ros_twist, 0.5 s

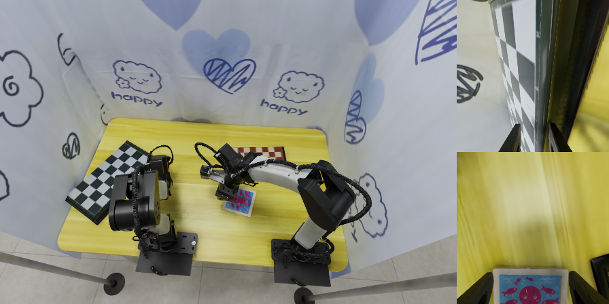R 194 54 61, 6 35 -94, 98 -21 -1, 75. L 226 403 48, 34 82 -46, -23 -40 -89, 27. Camera -185 24 889, 55 2 -83, 7 -100 2

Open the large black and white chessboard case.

right_twist: {linear: {x: 0.000, y: 0.000, z: 0.000}, angular: {x: 0.00, y: 0.00, z: 0.00}}
right_gripper: {position: 0.074}
left_twist: {linear: {x: 0.000, y: 0.000, z: -0.002}, angular: {x: -0.01, y: 0.01, z: 0.00}}
left_gripper: {position: 0.010}
